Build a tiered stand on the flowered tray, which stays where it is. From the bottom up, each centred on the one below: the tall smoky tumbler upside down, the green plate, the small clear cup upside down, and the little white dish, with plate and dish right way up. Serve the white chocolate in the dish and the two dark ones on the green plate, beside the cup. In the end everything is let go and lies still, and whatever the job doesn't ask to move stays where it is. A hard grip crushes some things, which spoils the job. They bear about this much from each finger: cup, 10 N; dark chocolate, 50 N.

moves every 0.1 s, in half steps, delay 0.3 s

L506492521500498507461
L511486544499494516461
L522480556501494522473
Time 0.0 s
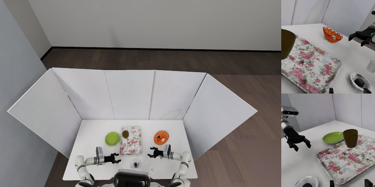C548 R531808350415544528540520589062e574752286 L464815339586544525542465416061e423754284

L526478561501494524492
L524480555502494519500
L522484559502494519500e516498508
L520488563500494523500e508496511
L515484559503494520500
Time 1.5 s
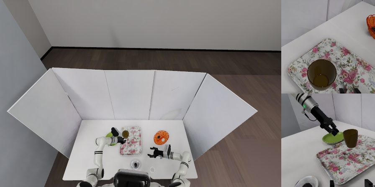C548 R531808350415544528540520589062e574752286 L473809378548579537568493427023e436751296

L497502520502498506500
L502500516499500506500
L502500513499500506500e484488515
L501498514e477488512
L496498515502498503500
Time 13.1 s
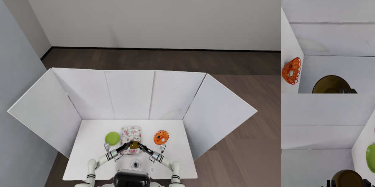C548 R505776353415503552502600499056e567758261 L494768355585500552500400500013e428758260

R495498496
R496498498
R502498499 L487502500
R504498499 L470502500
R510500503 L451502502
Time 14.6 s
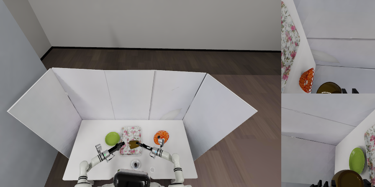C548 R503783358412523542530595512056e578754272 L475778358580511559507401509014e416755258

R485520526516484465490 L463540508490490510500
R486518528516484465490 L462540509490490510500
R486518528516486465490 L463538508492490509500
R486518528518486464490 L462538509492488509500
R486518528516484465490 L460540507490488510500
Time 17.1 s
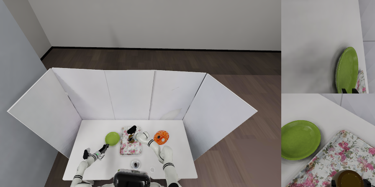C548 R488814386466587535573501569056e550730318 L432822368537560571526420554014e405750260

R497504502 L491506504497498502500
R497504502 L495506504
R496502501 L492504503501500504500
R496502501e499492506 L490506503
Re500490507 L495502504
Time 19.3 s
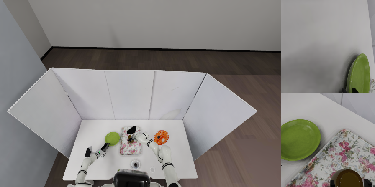C548 R487817386466587535573501568060e548729318 L432831374533563571527422556014e410752270

L498500501498500501495
L497500500498500501495
R500490497 L497496500
R502480496 L498492501
R514472495e534482512 L497480500
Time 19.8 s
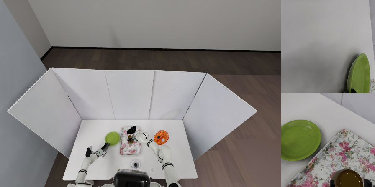C548 R487816386466587535573501568060e549729318 L432831375533563570526422557006e410752270

R523466490e542480513 L497470500
R531456482 L494462499
R542454473 L492456499
R548462474 L490462500
R544468479 L492470499
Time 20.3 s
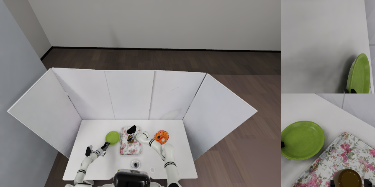C548 R487809383464587535573502569060e555726320 L433826375534563570526422557006e406751269

R529484488 L496484498
R514498499 L498496497
R507502502 L498502497
R504502499
R504502499
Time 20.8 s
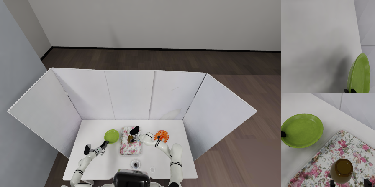C548 R494801378465587535573502569060e567724320 L432818375533563570527422557006e401748267

R506502501
R503502500
hold
hold
R517506480500494497500 L521486502500508500495
R534512459500488497500 L540470503500518500495
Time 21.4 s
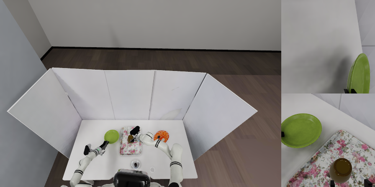C548 R494801378465587535573501569060e568724319 L432819375533563570527422557006e401747267

R547516449499486498500 L550460507502524499495
R551516449499486498500 L550458510502526499495
R549514445499486498500 L553458507502526499495
R549514445499486498500 L552460509502524499495
R547514447499486498500 L552464509500524500495
R547514447499486498500 L552466509500526500495
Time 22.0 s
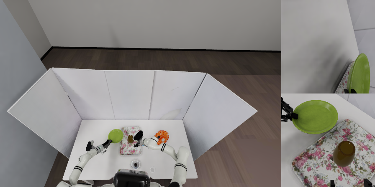C548 R503804367463588531564500577060e579725314 L442811375545563563536422552006e398745272

R547512447499486498500e547508457 L554472509502526499495
R549514445499486498500e547508452 L553478507500524497495e517496545
R548516444496488498500 L556478508500524497495
R548516444496486498500 L558482507500524497495
R546512445499486498500 L555486506499522498495
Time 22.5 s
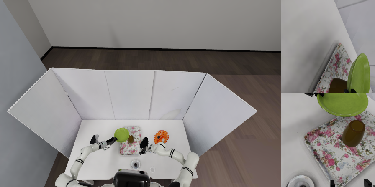C548 R514807353461588525552499585060e592726305 L455804376558563552547422542006e398741282

R548514444499488498500 L553490507499520498495
R546514445499486498500 L549502505502514499495
R549514445499486498500 L542514503500508497495
R546512445499486498500e531490449 L537522502
R546512445499488498500e529490448 L528520504
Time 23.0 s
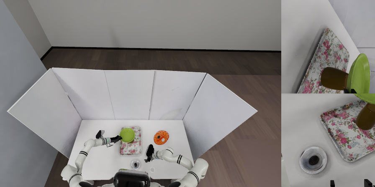C548 R526811338459590518539500592060e602724294 L467802378567563540554422532006e403740293

R541512449497490500500 L520518503
R536510458497492500500 L511516502
R527506470500494500500 L511508502
R514504479500494500500 L507504502
R512504483 L505502504
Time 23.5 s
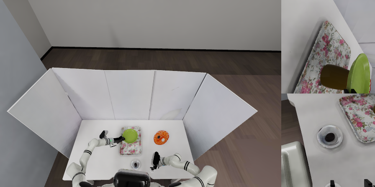C548 R537815325459590512527500596060e609720284 L473807378568563538555422531006e408741296

R512502486500496500500 L502502503
R514504485 L504502502
R509502488500498500500 L504502502
R507502490 L504500502
R506500491500498500500 L504500502
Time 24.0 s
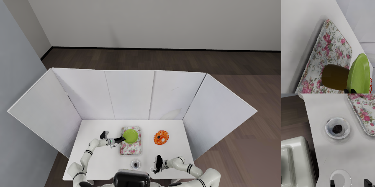C548 R542816319459591510522500597060e612718280 L473809378568563538554422531006e409742296

R504500492500496500500 L504500502
R504500492 L504500502
R504500492 L502500503
R504500495 L502498503
L504498502
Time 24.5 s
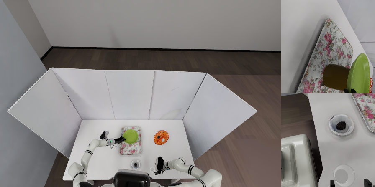C548 R544817317459591509520500598060e612717278 L474810378568563538554422531006e410742296

L504498502
L502498503
hold
hold
hold
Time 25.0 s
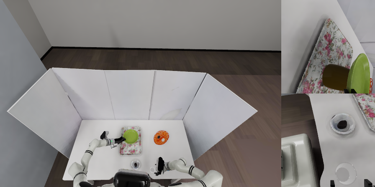C548 R544817316459591508520500598060e613716277 L474810378568562538554422531006e410742297

hold
R485508504 L500500500500502500514
R469514506 L500500500500502500513
R465524506 L502500499500500500510
R472532506
R485530504 L498502497
R488520504 L499502498
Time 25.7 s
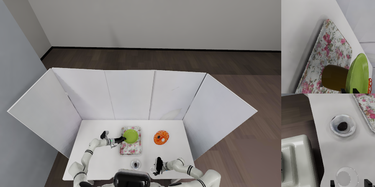C548 R541819316459591509520500598060e611719278 L474810379569562538554421531017e410742297

R494514505
R495510504
R497504502500498500495
R498502501500498500495
R498500501500500500495
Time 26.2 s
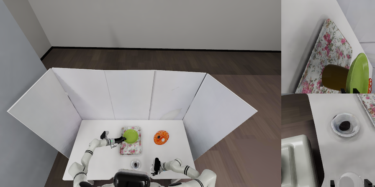C548 R538824317459591508520500598060e609724280 L474810378569562538554422531018e410742297

R498500501500500500495
R498500501500500500495
R498500501500500500495
R498500501500500500495
hold
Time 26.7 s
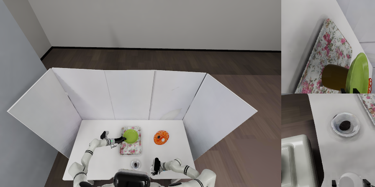C548 R538825317459591508520500598054e609725280 L474810378569562538554422531018e410742297

hold
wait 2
R501498502 L492494496
R501494502 L485488494
R500488500 L474480485
R500482500 L466472478
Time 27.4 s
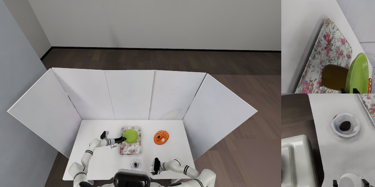C548 R538825317459591508519500598050e608724280 L474809378569562538554422531018e410742296

R500480500 L464468475
R503482500 L466470475
R502484499 L473474478
R503486500 L477480482
R500492500 L486490491
